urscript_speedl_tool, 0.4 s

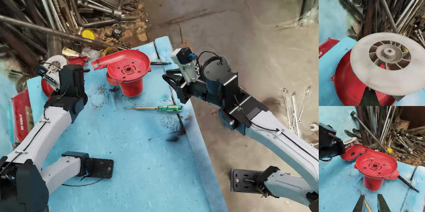R -3 618 246, -79 37 48, 59 24 77, 18. L -395 757 280, -63 58 51, 60 -5 80, 2. Camera 881, -4 97 24, 100 4 0

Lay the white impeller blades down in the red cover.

speedl(in_tool([0.001, 0.000, 0.000, -0.01, 0.00, -0.02]), a=5) # right
rq_move(205) # right
speedl(in_tool([-0.023, 0.001, 0.016, -0.01, 0.00, 0.00]), a=5) # left
rq_move(255) # left
